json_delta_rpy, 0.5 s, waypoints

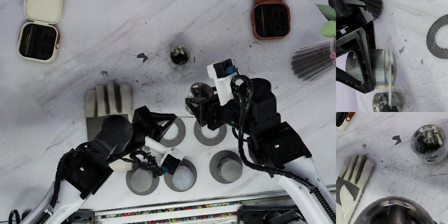R 345 -79 148, 40 63 -66, 42 -77 -48, 59. L 292 -9 164, 37 -79 -49, -60 20 -78, 2. Camera 274 12 865, 5 -2 -100, -1 -100 2

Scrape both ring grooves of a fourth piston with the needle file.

{"right": {"position": {"x": -6.0, "y": -8.5, "z": 1.0}, "rotation": {"roll": -9.7, "pitch": 2.9, "yaw": -12.0}, "grip": 0.20}, "left": {"position": {"x": 10.0, "y": 14.6, "z": 2.2}, "rotation": {"roll": 7.0, "pitch": -3.8, "yaw": 13.7}, "grip": 0.00}}
